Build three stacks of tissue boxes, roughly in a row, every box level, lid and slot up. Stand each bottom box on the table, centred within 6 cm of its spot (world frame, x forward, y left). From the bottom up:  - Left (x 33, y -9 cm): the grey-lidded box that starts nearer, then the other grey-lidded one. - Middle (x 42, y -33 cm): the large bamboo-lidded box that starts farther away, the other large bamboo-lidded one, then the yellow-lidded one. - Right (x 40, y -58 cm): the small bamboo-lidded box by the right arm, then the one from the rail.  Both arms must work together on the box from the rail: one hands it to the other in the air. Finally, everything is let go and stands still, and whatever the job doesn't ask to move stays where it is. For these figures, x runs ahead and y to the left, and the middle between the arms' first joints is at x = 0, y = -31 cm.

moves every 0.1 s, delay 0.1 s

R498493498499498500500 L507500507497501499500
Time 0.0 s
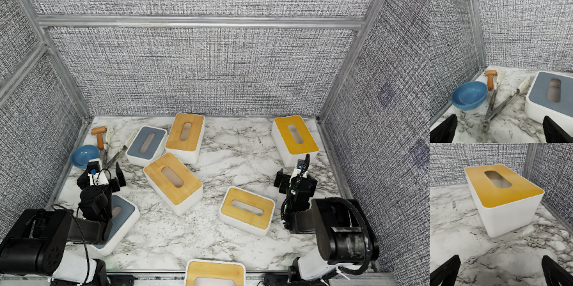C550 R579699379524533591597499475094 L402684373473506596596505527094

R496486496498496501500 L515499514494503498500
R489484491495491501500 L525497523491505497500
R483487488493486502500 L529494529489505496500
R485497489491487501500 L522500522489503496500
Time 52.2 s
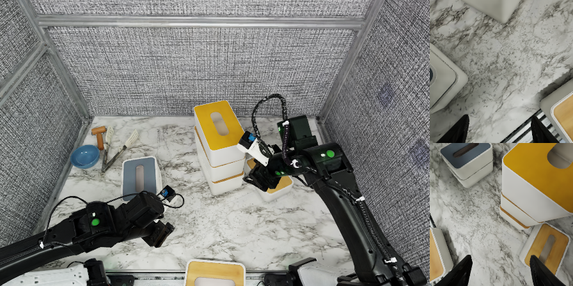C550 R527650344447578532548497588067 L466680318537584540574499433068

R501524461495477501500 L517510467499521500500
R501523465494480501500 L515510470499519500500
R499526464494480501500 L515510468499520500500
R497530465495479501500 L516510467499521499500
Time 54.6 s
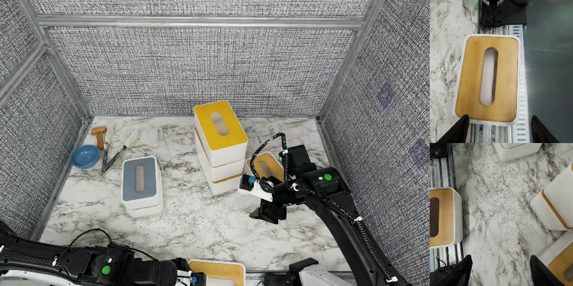C550 R529666328442581512518498598067 L488687278562578499498501400068

R496502498496498502500 L502512492498505502500
R497502497497499502500 L501510492498504502500
R498502498497499501500 L501510493498504502500
R498502498 L500510493498504502500
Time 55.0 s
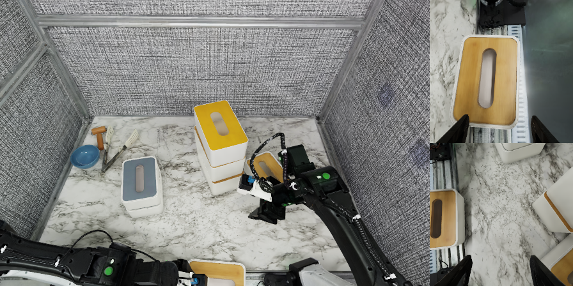C550 R528667328442580511518500598067 L488688277563578499497501400068

R498502498 L500511494498504502500
R498502498 L499511494498504503500
R498502498 L499510494498504503500
R498502498 L500510494498503503500
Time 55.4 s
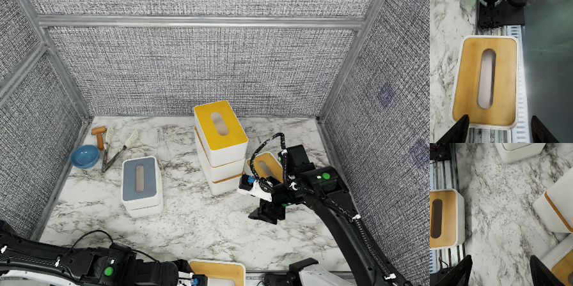C550 R528667328441580511518500598067 L488688277563578498496501400068

R498502498 L500510494498503503500
R499501498 L500510494498503503500
R499501498 L500509494498503502500
R500501498 L500509494498503502500
R500500498 L499508494498503502500
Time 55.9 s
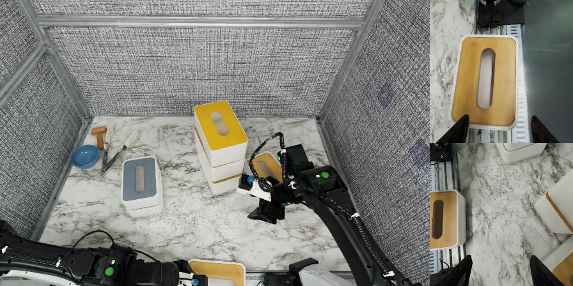C550 R528667328441580510518501598067 L489689277563578498496500400068

R500500498 L499507495498503502500
R500501498 L499507495498503502500
R500501498 L499507495498503502500
R500500498 L499507496499502502500
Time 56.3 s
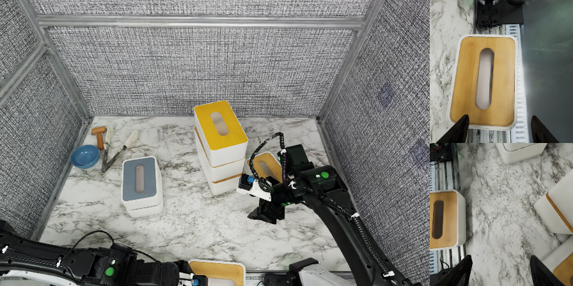C550 R528667328441580510518501598067 L488689277563578497496500400068

R500501498 L499507496499502502500
R500501498 L499507496499502502500
R500501498 L499507496499502502500
R500500498 L499507497499502502500
R500500498 L499507497499502502500
R500501498 L499507497499502502500
R500501498 L499507497499502502500
R500500498 L504513495499503502500
R500500498 L509519494499503502500
R500500498 L516526493499503501500
R500501498 L522528491499504499500
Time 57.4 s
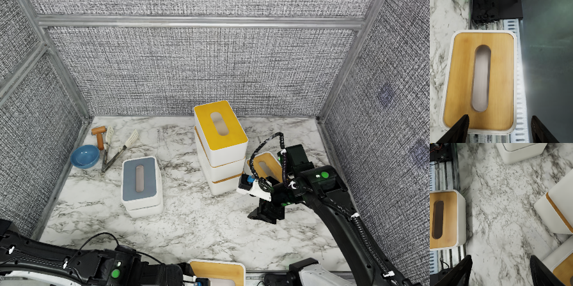C550 R528667328441580510518501598067 L490694276559580496494500400068

R500501498 L523525492499503497500
R501500498 L523521493499503496500
L522517494498502495500
L522518494498502495500
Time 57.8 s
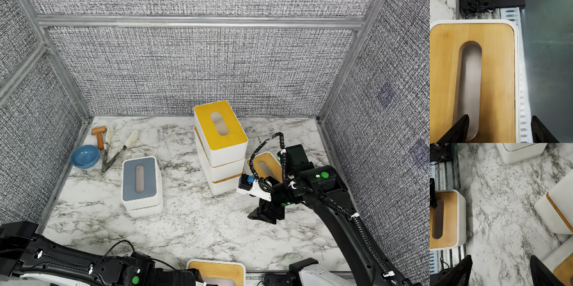C550 R527667328441580509517501598067 L495704275558581495492499400068

L519518495499501496500
L517516496499501497500
L513507497499501496460
L509502498499501497460
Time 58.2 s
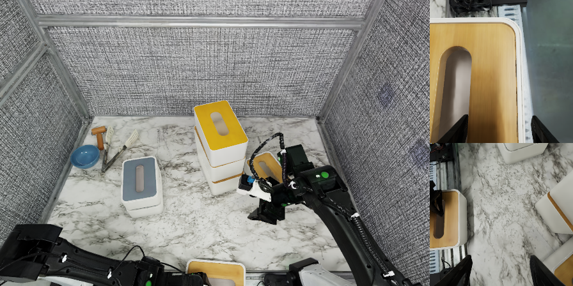C550 R528667328441580509517502598067 L500710274560580495492500400050

L503501498499501499478
L502501498499500499480
L502501498499500499480
L502501499499500499480
L502491499
L502481499
L502461503
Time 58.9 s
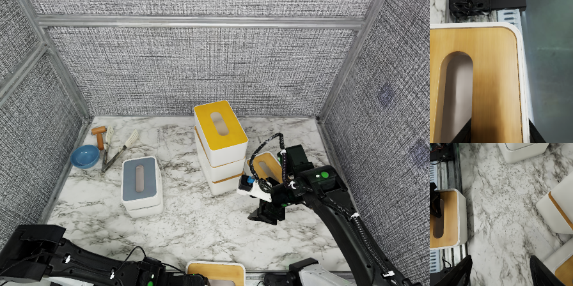C550 R528667327441580508517502599067 L500709274560580494492499400049

L503442508
L507441520499502496490
L509451534500502495490
L504468541501503497490
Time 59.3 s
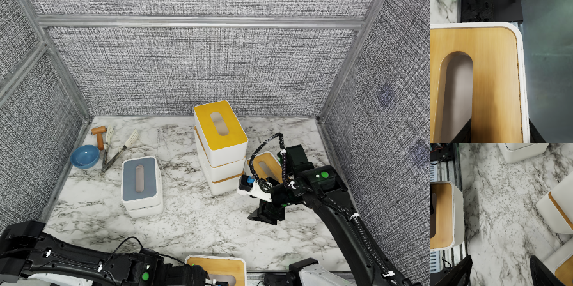C550 R528667327441580508517502599067 L501696279560580493493497400049

L501481527501505499490
L503479524500507497490
L508474527500508494490
L511470536500508493490
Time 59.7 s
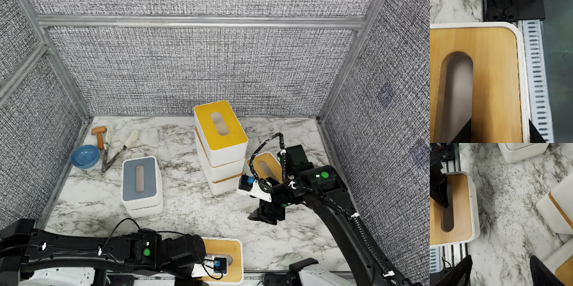C550 R528667327441580508517502599067 L497695290556583493493497400049

L513473530501507493490
L512473526501508494490
L510474523500509494490
L510472524500508494490
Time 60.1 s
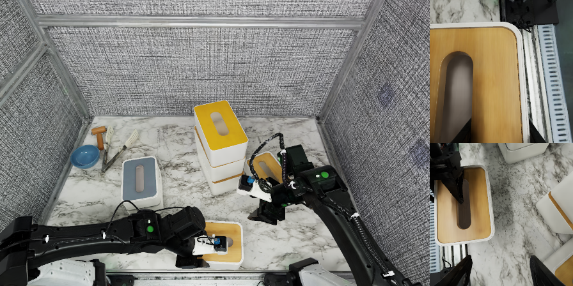C550 R528667327441580508517502599067 L498692301556582492491497400049

L510473524501507493490
L510475517501507494490
L509477512500507494490
L509478510500506494490
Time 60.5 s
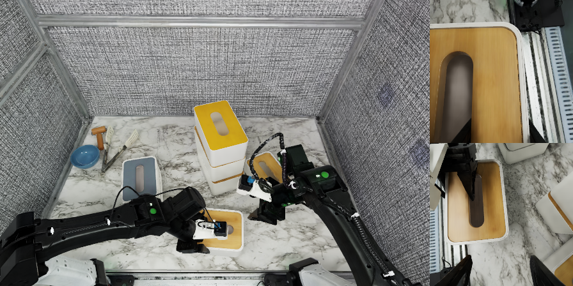C550 R528667327441580508517502599067 L498688309556582491489497401049

L509478509500505494490
L510480507500505494490
L510484504500504494490
L510489502500504494490
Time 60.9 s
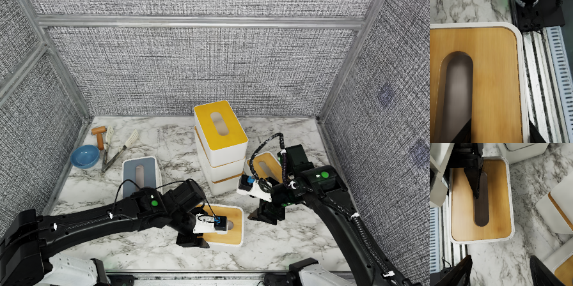C550 R528667327441580508517502599067 L498687311556582490487497401049

L509492500500503494490
L510493500500503493490
L509493501500503493490
L509492501500503494490
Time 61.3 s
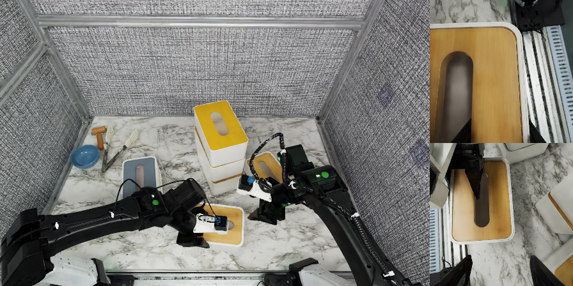C550 R528667327441580508517502599067 L498688311556582489486497401049

L509491501500502494490
L510490501500502494490
L510489501500502493490
L510489501500502493490
L510490501500502494490
L509490501500502494490
L509490501500502494490
L509490501500502494490
L509490501500502494490
L509490501500502494490
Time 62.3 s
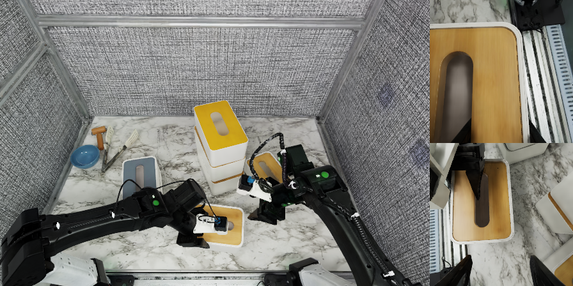C550 R528667327441580508517502599067 L499688311556582489485497401049

L509490501500502494490
L507491501500501495490
L505493501501501497490
L504494501
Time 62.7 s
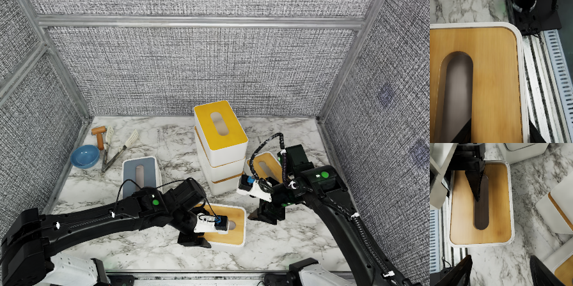C550 R528667327441580508517502599067 L500687311559580488484497401049

L503495501
L503495501
L503495501
L503495501
L503495501
L503495501
L503495501
L503495501
L503495501
L502496501
L501498500
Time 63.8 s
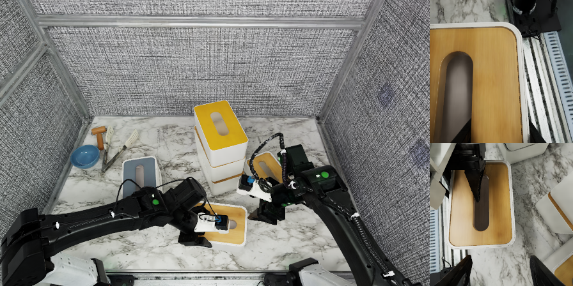C550 R528667327441580508517502599067 L501686312560579489484498401049

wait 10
R493505502500499500500
R487510504500498500500
R477519506500497500500
R472527508500497500500
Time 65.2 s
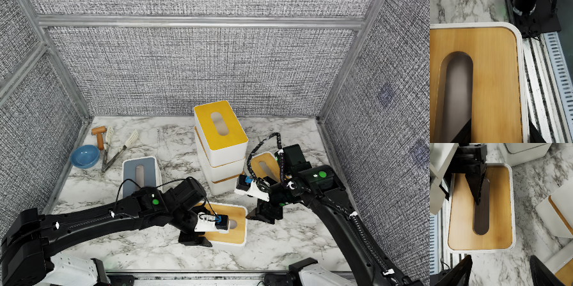C550 R524668328440579507513501599067 L501686312560579489484498401049

R473530509
R476527512
R478524513502503498500
R480523512502504498500
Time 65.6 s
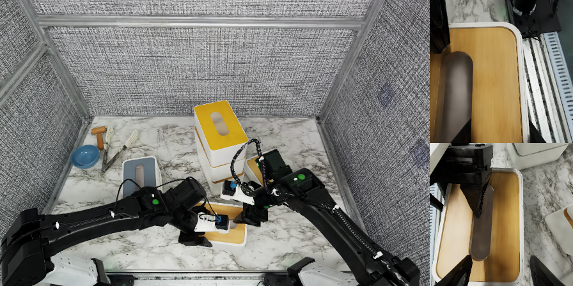C550 R515676328439579503509504600067 L501686312560579489484498401049

R487518510502504498500
R490517509502504498500
R491515509502504499500
R490517507501503498500
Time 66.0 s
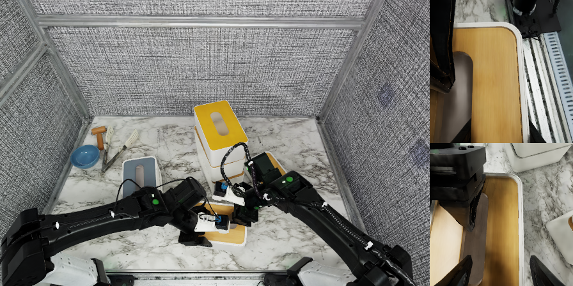C550 R510679330439579504510503599067 L501686312560579489484498401049

R492517506501503498500
R493514505501503498500
R495513505502503498500
R495513505501503498500
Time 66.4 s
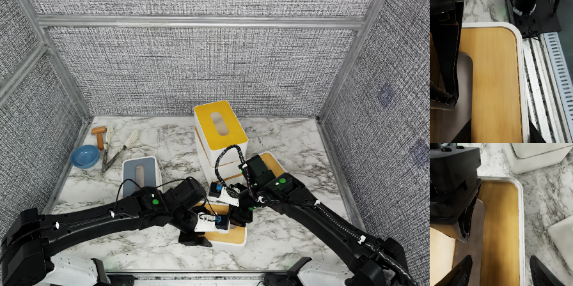C550 R507682330439579504510503599067 L501686312560579489484498401049

R495515504501502498500
R496514504501502497500
R498512503501502497461
R500509503501502498461
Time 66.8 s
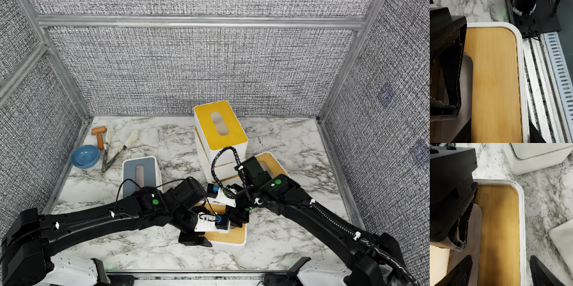C550 R505684331439579504511503599049 L501686312560579488484498401049

R502508503501502498479
R502508502502501498479
R502508502502501498479
R502508502
R502508502
R502508502502501498490
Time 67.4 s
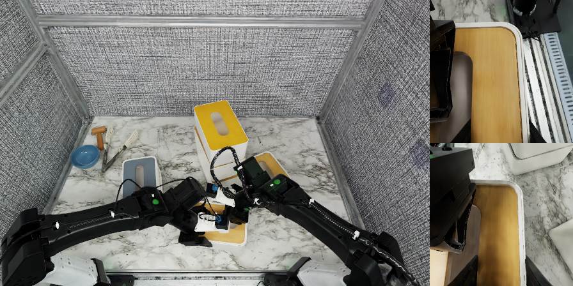C550 R505684331439579504511503599049 L501686312560579489484498401049

R503508502501502498490
R503506502501501497490 L502498501
R504506502501501497490 L502498501
R504505502501501497490 L503498501
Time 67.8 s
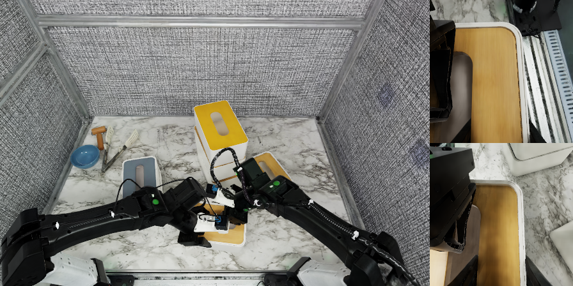C550 R504684331438578504511503599049 L500686311559580489484497401049

R504505502501501497490 L503497500
R504505502501501497490 L503497500
R504505502501501497490 L503497500
R504505502501501497490 L503498501
R504505502501501497490 L503497501
R504505502501501497490 L503497501
R504505501501501497490 L503497500
R504505501501501497490 L503497500500500498514
R504505501500501497490 L503497500500500498512
R504504501500501497490 L503497501499500498510
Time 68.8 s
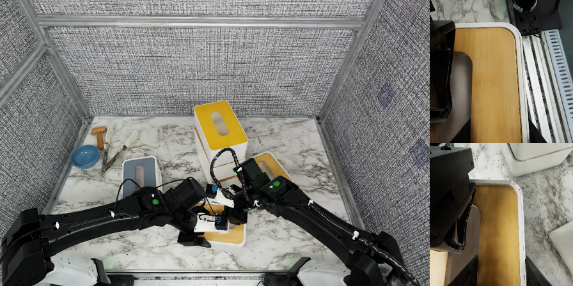C550 R506687332442581507513500599049 L502685312561578489483500401061

R498495498 L497504499
R492486498499498506490 L490513496496499506500
R490484497499497508490 L488517496496498508500
R489484496499497508490 L481512497496498508500
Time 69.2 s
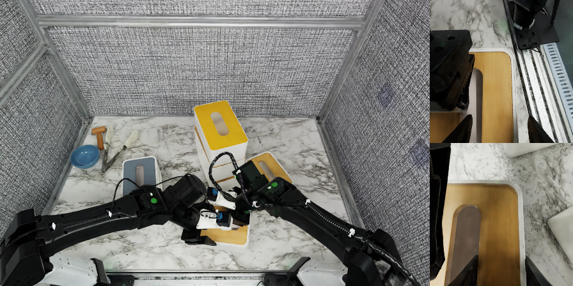C550 R509690332447584509515499599049 L504681313566575490482502402061

R489484496498497508490 L474507499496498508500
R489484496498497508490 L463498500496498509500
R488483495498497509490 L455493500495498510500
R488483495498497509490 L460499497495498511500
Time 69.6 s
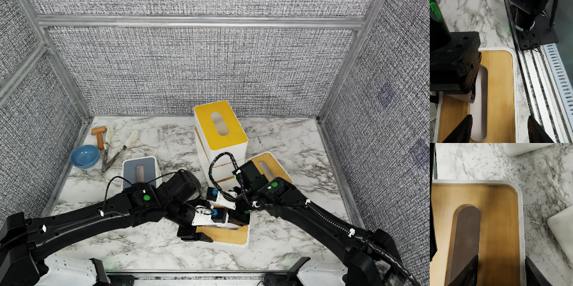C550 R509690332447585509515499599049 L499675315568573492483505402061

R488483495498497509490 L457502494493499512500
R488483496498497509490 L455504493492500513500
R488483495498497509490 L457506494492499513500
R495479498498499509490 L456501493492499512500
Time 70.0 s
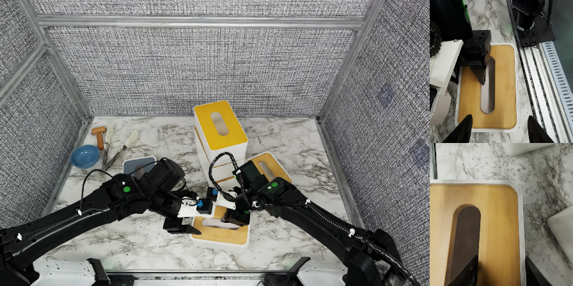C550 R509690332447585509515499599049 L491667318568573494484507402061

R502474501498501509490 L454499491491500512500
R502474500498501509490 L461505491491500512500
R511470504500503509490 L467509488490500512500
R518467508500505510490 L472514485489501512500
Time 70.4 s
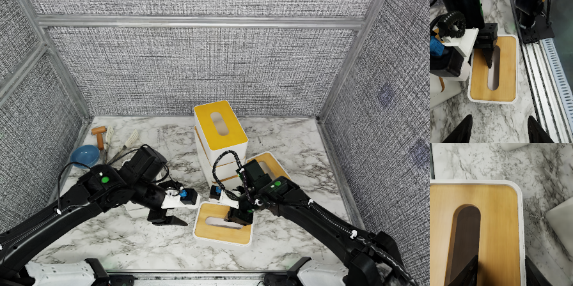C550 R513690333449585510519500598049 L483660319568573496484509402061

R523466511501507510490 L473514487489500511500
R526466511501508510490 L477515489490499511500
R526468509501507510490 L481517488490499510500
R528469509501507510490 L485519488490499510500
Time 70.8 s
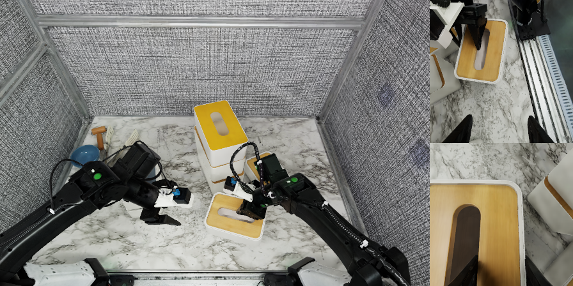C550 R526686339451585518534499594049 L480659319567574494483508402061

R516472505501503510490 L486520489490499510500
R515472506501503510490 L487519490490498509500
R517471508502504511490 L487519490490498509500
R524470512502507511490 L487519490490498509500
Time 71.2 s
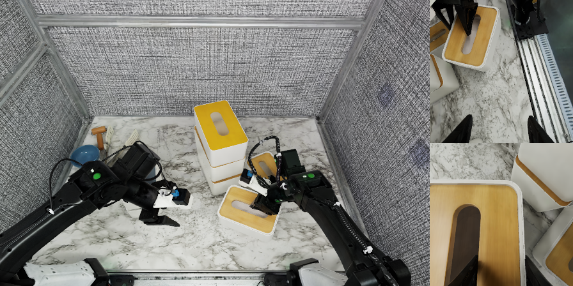C550 R536683343453585523543500590049 L480659318567574493482507402061

R515473510503505510490 L487519490491498509500
R513475510502504510490 L487519490491498510500
R515476513502505510490 L487519490490498510500
R523475518502508510490 L487520491490498510500
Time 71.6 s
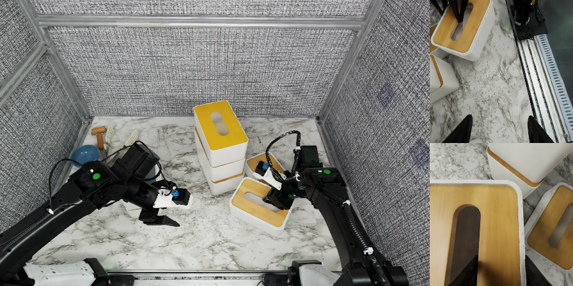C550 R547681347456585528553500585049 L480659318567574493482507402061

R516476515504506510490 L487520491491498510500
R513476516504506510490 L488520491491498509500
R514476519504507510490 L488520491490498509500
R519475526504510510490 L488520491490497510500
